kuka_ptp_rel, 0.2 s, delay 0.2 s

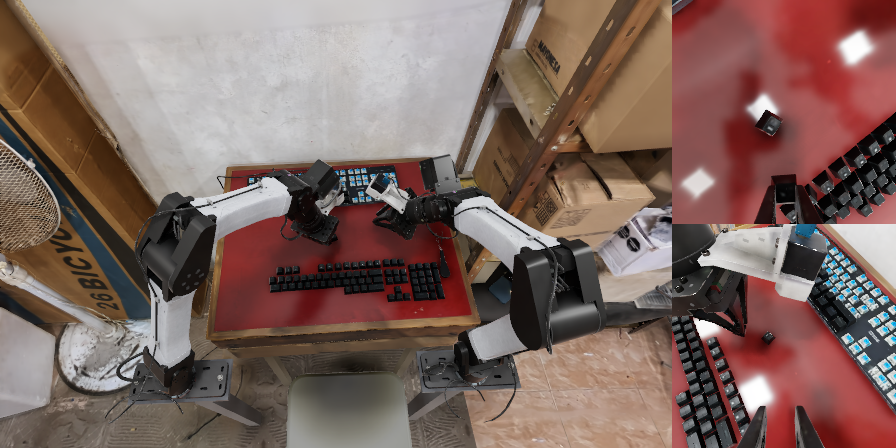R joints 13 82 52 -25 -35 -40, 317 -140 129, 32 66 -68, 89 -45 -1, 21. L joints -43 117 88 -46 9 -12, 312 -11 54, 8 -29 -95, -54 -82 20, 14. Camera -164 -28 853, 54 -1 -84, -4 -100 -1

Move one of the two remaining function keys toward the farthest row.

R: GRIP(20.2)
L: PTP_REL {A1 -0.63, A2 1.53, A3 0.84, A4 -0.33, A5 -0.87, A6 -1.58}
L: GRIP(11.1)
